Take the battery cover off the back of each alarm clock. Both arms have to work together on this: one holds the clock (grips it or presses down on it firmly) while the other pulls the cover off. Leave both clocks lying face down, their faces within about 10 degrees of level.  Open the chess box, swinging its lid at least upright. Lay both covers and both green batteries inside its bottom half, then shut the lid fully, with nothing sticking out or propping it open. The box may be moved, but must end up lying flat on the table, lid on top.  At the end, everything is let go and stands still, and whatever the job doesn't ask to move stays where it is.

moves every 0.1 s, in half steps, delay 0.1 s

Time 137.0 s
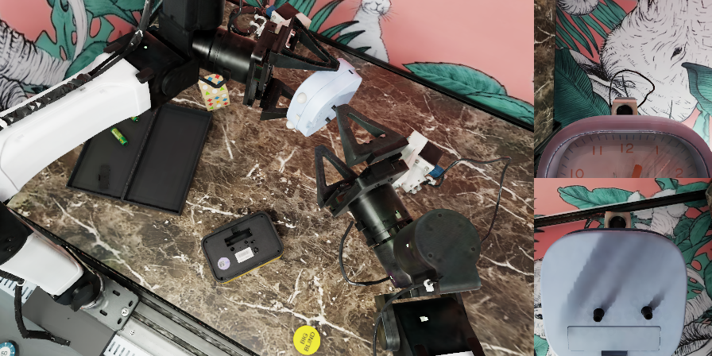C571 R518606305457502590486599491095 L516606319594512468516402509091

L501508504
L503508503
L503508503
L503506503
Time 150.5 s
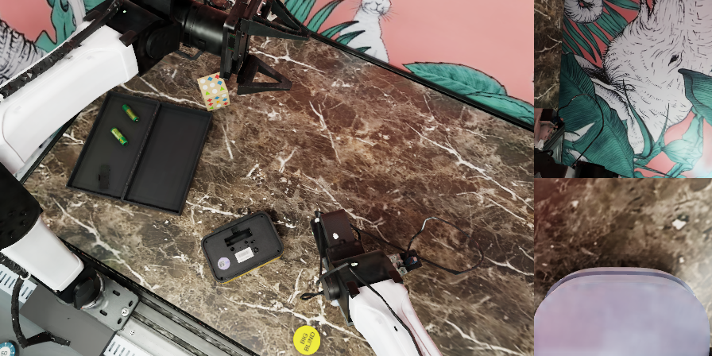C571 R539682263527596507530498405088 L508606330594513468517402510095

R499502499500500503509 L515512453506504497500
R497504497496500516508 L523532425523520494490
R499492513499502524500 L527534401539534488490
R502492513493500544500 L523532397559546480483
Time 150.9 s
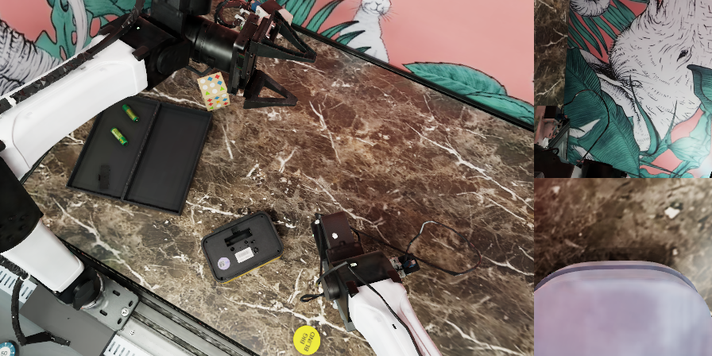C571 R538684261521598503529497404096 L512612323591514462517401503086

R502492513488498558500 L516546401563554478488
R504490513484494571500 L512552408566560478483
R500488514481492579500 L510564409566564478489
R496486513482488581500 L503572405565568480482
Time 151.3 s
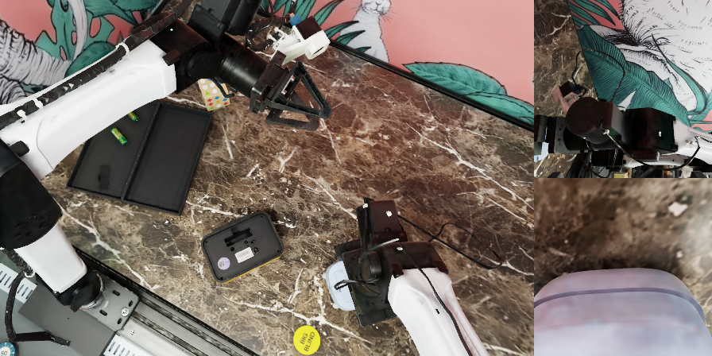C571 R540684262492599494525496403096 L517617312583521448505405471068

R494486509485488581500 L499572401566572481488
R493486507489488571500 L496570401569572481482
R492488506493488558500 L492572402571574482488
R493488504499488535500 L488570407571572485482
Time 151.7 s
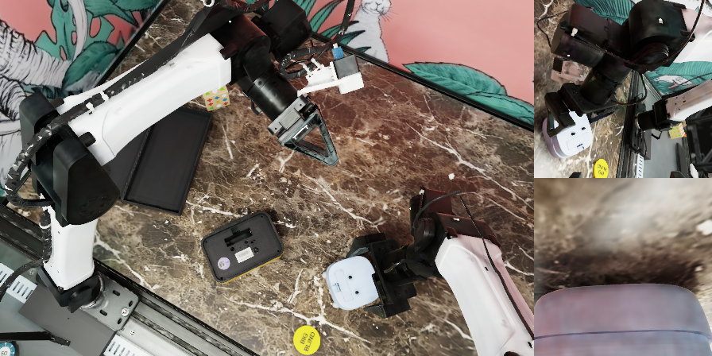C571 R542684263453587483525495403096 L522626301566534433481421442046

R493480510506490520500 L488568418569570487488
R497470520514492508500 L489566428569568487482
R500476523514494503500 L492568434568566488488
R503480523514494500500 L495574436568564488493
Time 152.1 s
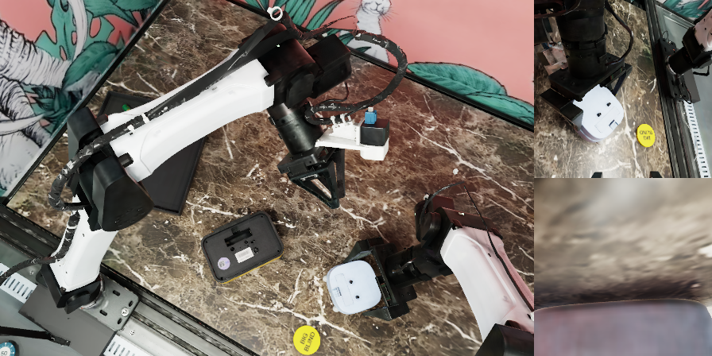C571 R540684260443579478528493404096 L525636286543557430447454429020

R504482524514494500500 L499576438566564489500
R506484523513496498500 L502580441568562488500
R504488516510498498500 L507584442568562488500
R503492508507500499500 L508590443565558488500
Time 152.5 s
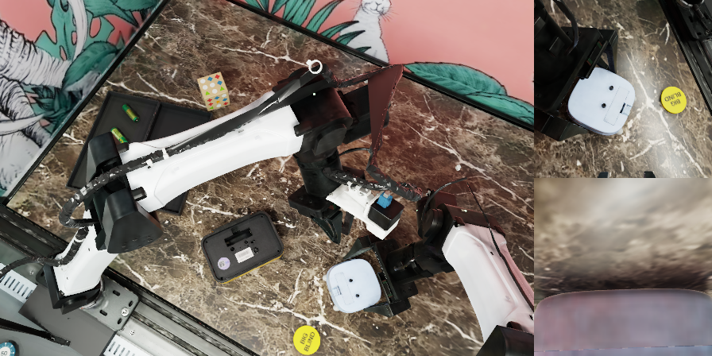C571 R541683263444580480530497405096 L527648274526577441422481441020

R501492504 L514580446566556484500
R501492504 L515576450559550482500
R501494504 L518564456555542481500
R501496504 L514546472537526483500
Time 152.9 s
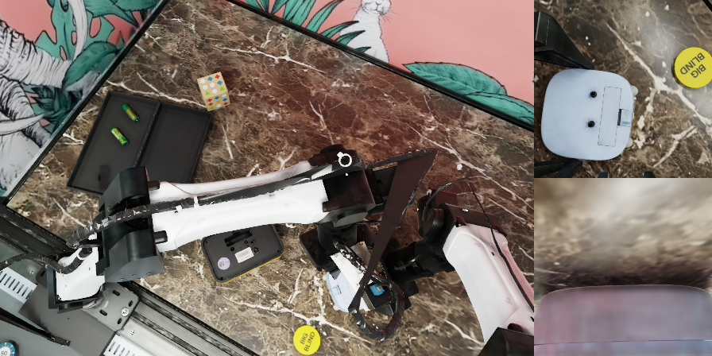C571 R541682263444580480530498405096 L528662264515589457408497461020

L513532484522512486500
L507508499511504489500
L504490507506498491500
L499480504503498494500
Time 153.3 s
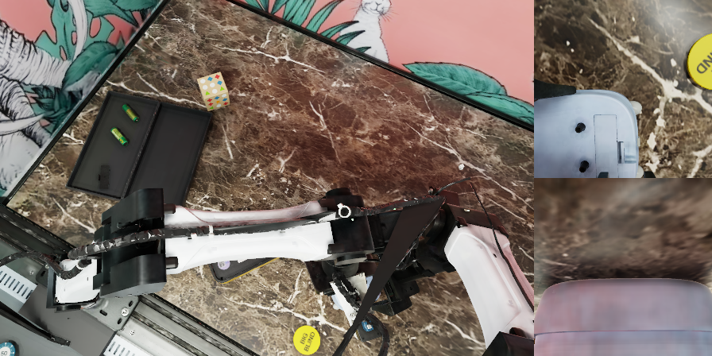C571 R541682263444581481530499405096 L531671260516593467405506471020

L492480503
L489480500
L487480499
L487480499
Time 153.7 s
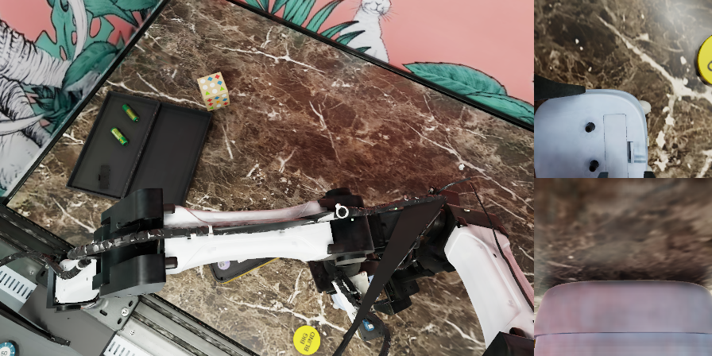C571 R541682264444581482530499405096 L531670260517593468405507471020

L490486499
L492494500
L493504499
L494506500
